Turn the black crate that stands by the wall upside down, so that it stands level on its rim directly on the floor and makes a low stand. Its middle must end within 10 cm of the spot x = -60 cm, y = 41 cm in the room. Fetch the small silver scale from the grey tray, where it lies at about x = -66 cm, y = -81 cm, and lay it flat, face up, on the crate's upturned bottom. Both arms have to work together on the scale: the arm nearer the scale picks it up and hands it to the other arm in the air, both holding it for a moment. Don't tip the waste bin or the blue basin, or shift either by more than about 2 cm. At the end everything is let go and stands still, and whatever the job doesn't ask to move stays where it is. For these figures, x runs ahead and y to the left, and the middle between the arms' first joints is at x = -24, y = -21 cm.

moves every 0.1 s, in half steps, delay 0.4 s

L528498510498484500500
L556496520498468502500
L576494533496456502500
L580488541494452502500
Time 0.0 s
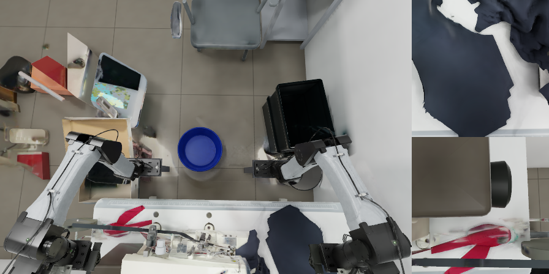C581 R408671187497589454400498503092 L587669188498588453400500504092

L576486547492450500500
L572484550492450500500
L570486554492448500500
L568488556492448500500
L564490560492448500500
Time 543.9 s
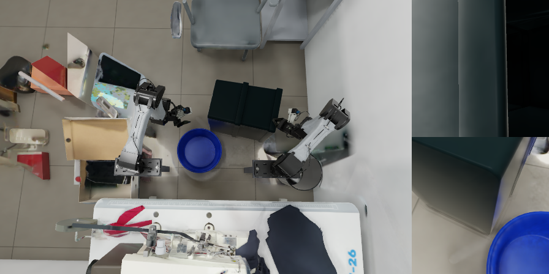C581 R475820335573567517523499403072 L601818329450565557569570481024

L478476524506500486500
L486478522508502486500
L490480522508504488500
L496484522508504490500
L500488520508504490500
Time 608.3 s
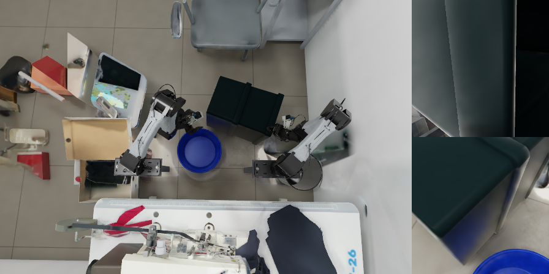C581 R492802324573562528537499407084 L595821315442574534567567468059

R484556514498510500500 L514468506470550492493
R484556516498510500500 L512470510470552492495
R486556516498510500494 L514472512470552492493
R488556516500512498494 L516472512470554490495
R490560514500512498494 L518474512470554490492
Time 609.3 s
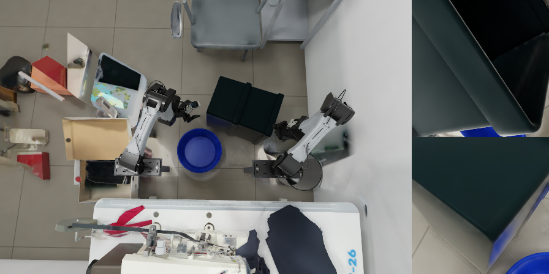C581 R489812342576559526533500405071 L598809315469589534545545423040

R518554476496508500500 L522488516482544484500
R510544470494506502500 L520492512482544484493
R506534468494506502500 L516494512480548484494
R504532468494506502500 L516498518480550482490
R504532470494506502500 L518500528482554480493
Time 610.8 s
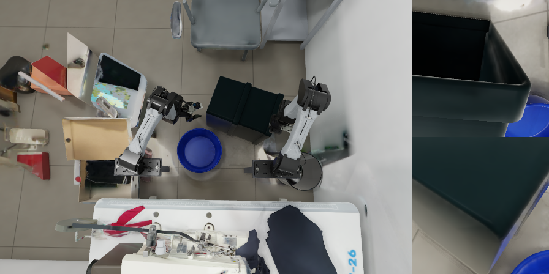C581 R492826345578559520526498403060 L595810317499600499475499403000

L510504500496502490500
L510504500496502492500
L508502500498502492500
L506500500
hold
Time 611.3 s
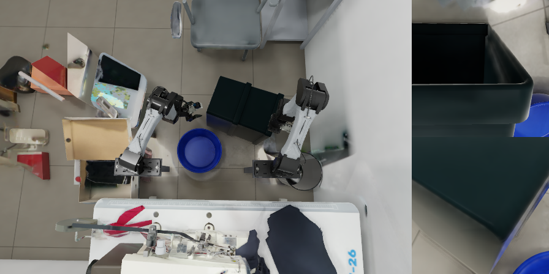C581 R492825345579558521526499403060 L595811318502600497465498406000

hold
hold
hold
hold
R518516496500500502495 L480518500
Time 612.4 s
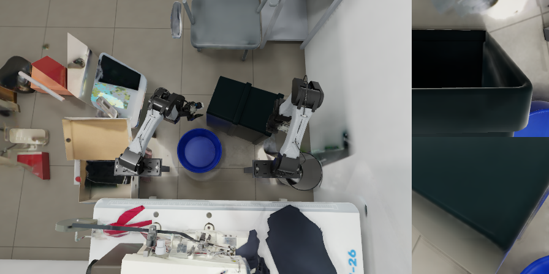C581 R495827345580557520524501403056 L593814317506600494465496406000

R516520504494494504500 L502514504
R512522500494494504500 L502512504
R510522498494494504500 L502508504
R510520498494494504500 L504508506
R508516498496494504500 L504508506
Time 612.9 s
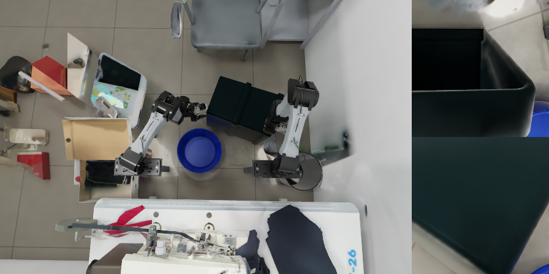C581 R500830346580556520523501403056 L592818317506600493464496407000

R508512500496496504500 L506510506
R506510500496496504500 L506514504504502498500
R504510500496496504495 L506514504
R502510498496494504495 L506512504
R500510498496494504495 L506512504
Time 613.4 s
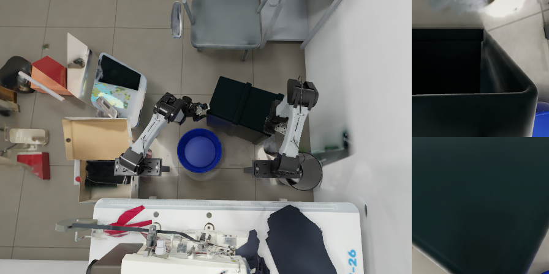C581 R503832346580556520523501403056 L592819317506600493464496407000

R498510500496494504495 L506512504
R498508500496494504495 L506512504
R498508502498494504495 L506512504
R498506504498494504495 L506512504
R498506504498496502495 L506512504
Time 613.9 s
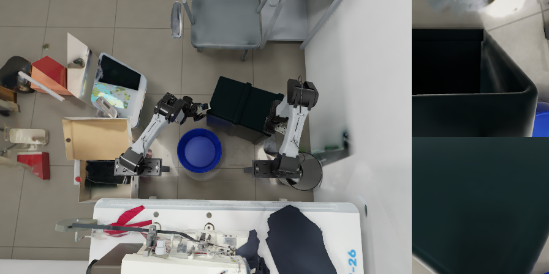C581 R504833346580556519523501403049 L592819317506600493464496407000

R498504504500496502495 L506512504
R500504504500496502495 L506512504
R500504504500496504508 L506512504
R500504504 L506512504
R500504504 L506512504
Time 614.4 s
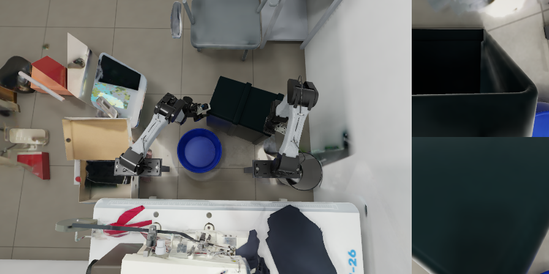C581 R504833346580556519523499403045 L592819317506600493464496407000

R500504504 L506512504
R500504504 L506512504
R500504504 L506512504
R500504504 L506512504
R500504504 L506512504
R500504504 L506512504
R500504504 L506512504
R500504504 L506512504
R500504504 L506512504
R500504504 L506512504
R514488504504504496500 L508514502
R528470504506510490500 L508514500
R542454506510514484500 L508514500
R554438508512520480500 L508514500
R566422508516524474500 L508514500
R580406509518530470500 L508514500
R582404507518530470500 L512514500
R584402505518530472500 L516512498
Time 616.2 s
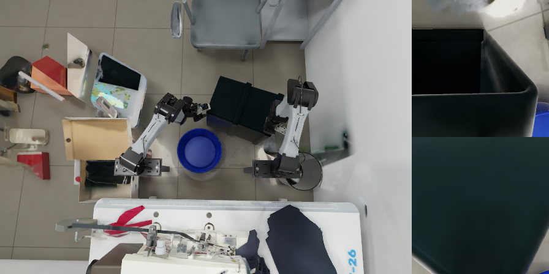C581 R504833346580556519524499403044 L592819317506600494464496407000

R586400501518528472500 L516512498
R586398499518528474500 L518512498
R586398499516528476500 L520510498
R588396501516528476500 L520508500
R590394501516526478500 L522508500
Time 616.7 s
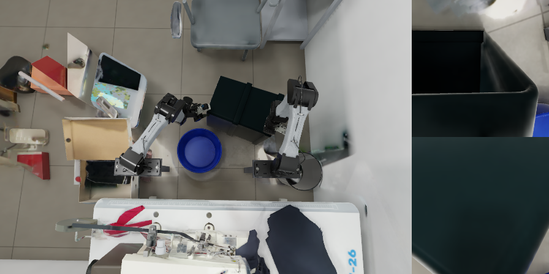C581 R504832345581556519524500403044 L592819316507600493464496407000

R592394501516526478500 L526508498
R592392501516526476500 L526506498502500496500
R594390503516528476500 L528506494
R594388503516528476500 L528506494
R592388507516528476500 L524506494
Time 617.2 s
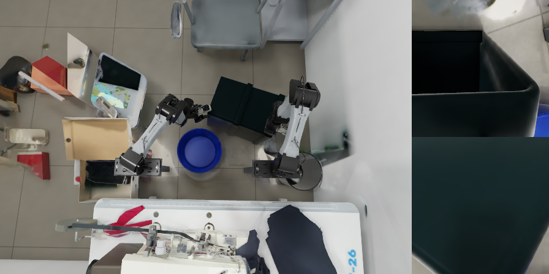C581 R505832344580556521524501403043 L594820316506600494464496407000

R592388509518528476500 L526506492
R590388511518528474500 L522506492
R590390513518528474500 L520506492
R590388513518528474500 L522506490
R590388513518528474500 L520506490
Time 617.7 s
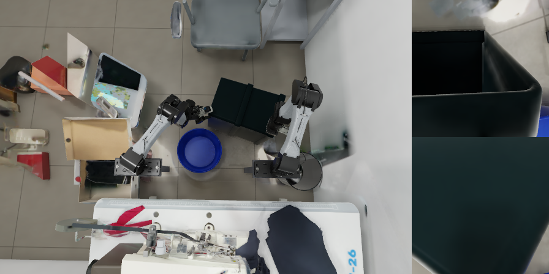C581 R507832342579557521525501403043 L596820316506600495464497407000

R590388513518528474500 L520506490
R588388515518528474500 L518506490
R588388517518528474500 L518506490
R588390517518528474500 L516506490
R588388517518528472500 L516506490
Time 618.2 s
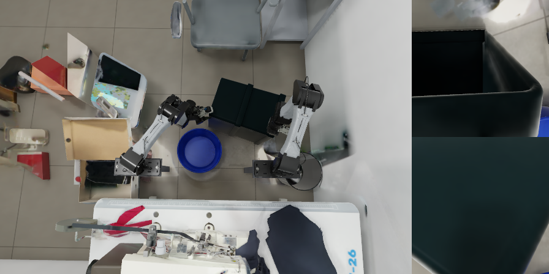C581 R507831341579558521526500403043 L596820316506600495464498407000

R588388517518528472500 L516506490
R588390515518526474500 L520506488
R586390517518526476500 L518506488
R582394517516524476500 L516506488
R578398515516522478500 L514508488
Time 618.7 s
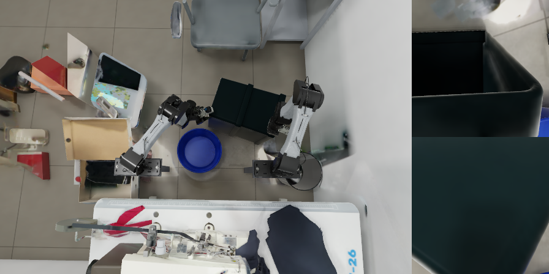C581 R508831341579558521525501403043 L597820316507600495464498407000

R574402513516520480500 L512508488498498500500
R572406512514518480500 L510508488
R570408512514518480500 L510508488
R568412510514516480500 L510508488
R568412510512516482500 L510508488
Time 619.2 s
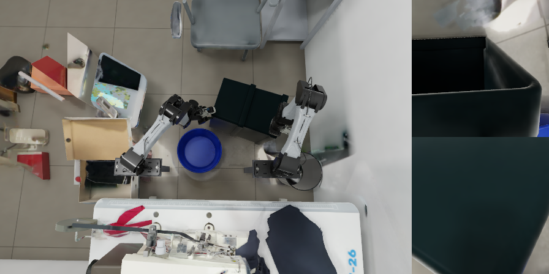C581 R511828340579557520523502403043 L601819315509599495463498407000

R566414510512516482500 L510510488
R566416510512516484500 L510510488
R564420510512514484500 L508510488
R564422508512514484500 L510510488
R562422508510514484500 L510510486500498502500
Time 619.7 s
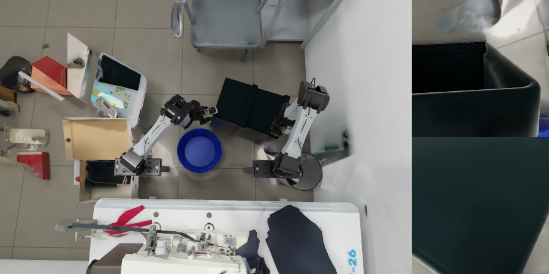C581 R514825339579557521523504403043 L603819314510599494463498407000

R562424508510512486500 L510510486
R560426508510512486500 L510512486
R560428506510512486500 L510512486
R558430506510512486500 L508512486
R556432506510510488500 L510512486
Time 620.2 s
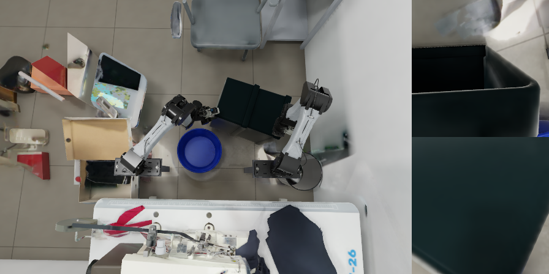C581 R516823339579557522522506403043 L606819314511599494463498407000

R556434506508510488500 L510512484498498502500
R556434506508510488500 L510514484
R554436506508510488500 L510514484
R552438504508508490500 L510514484
R552438504508508490500 L510514484498498500500
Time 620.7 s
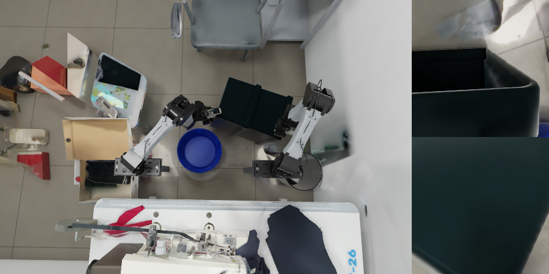C581 R518821338579558522522507403043 L608819313511599494463499407000

R550440504508508490500 L510514484
R550442504508508490500 L510516482
R548444504508508492500 L510516482
R548446504506506492500 L510516482
R546448504506506492500 L510516482
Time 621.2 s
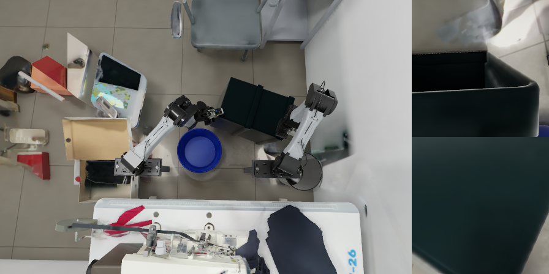C581 R521819337578558523522509403043 L610819312511599494463499407000

R544450504506506492500 L510518482
R542452504506506494500 L508518484496498502500
R542454502506504494500 L508518482
R540454502504504494500 L508518484
R538456502504504496500 L508518484
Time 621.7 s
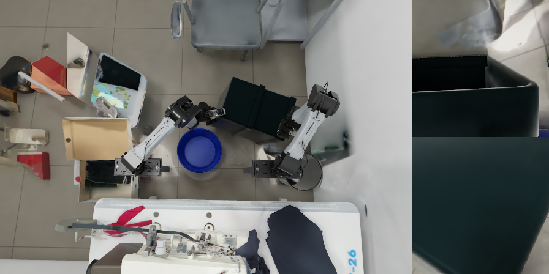C581 R524817337578558524522510403043 L613819311512599494463499407000

R536460502504504496500 L508520482498498502500
R536460504504502496500 L506520484
R534464502 L506520482
R528466504 L502520484
R524470506 L498520486
